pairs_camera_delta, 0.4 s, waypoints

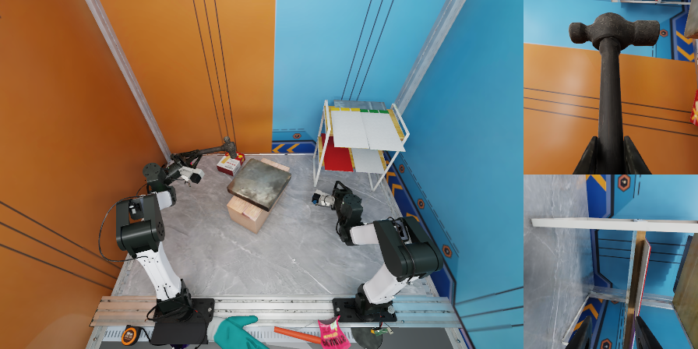R 320 51 910, 8 -65 76, -4 -76 -65, 36. L -255 -82 860, 72 -63 31, 18 59 78, 21. Camera 879, -1 -63 -77

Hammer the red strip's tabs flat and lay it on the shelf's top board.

R: position x=+9 y=-36 z=-10 rotation rx=+9.1 ry=+0.3 rz=+2.0 grip=-1 | L: position x=+0 y=+0 z=+0 rotation rx=+0.0 ry=+0.0 rz=-0.1 grip=-21
